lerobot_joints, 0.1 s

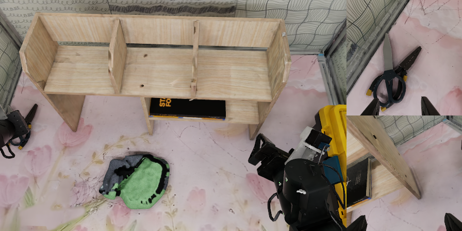R joints 17 44 30 -14 18 37, 298 -266 201, 89 -4 -46, -26 -88 -41, 91. L joints 17 90 55 -13 -7 -9, 395 449 110, 59 30 -75, 46 -89 1, 47. Camera 57 -38 819, 46 3 -89, 2 -100 -2
{"right_j1.pos": 17.3, "right_j2.pos": 43.6, "right_j3.pos": 29.7, "right_j4.pos": -13.9, "right_j5.pos": 18.2, "right_j6.pos": 37.0, "right_grip.pos": 100, "left_j1.pos": 17.1, "left_j2.pos": 89.9, "left_j3.pos": 54.5, "left_j4.pos": -13.1, "left_j5.pos": -7.0, "left_j6.pos": -8.7, "left_grip.pos": 52}

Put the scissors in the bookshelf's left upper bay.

{"right_j1.pos": 17.3, "right_j2.pos": 43.6, "right_j3.pos": 29.7, "right_j4.pos": -13.9, "right_j5.pos": 18.2, "right_j6.pos": 37.0, "right_grip.pos": 100, "left_j1.pos": 18.9, "left_j2.pos": 93.4, "left_j3.pos": 60.2, "left_j4.pos": -19.3, "left_j5.pos": -6.8, "left_j6.pos": -9.4, "left_grip.pos": 45}
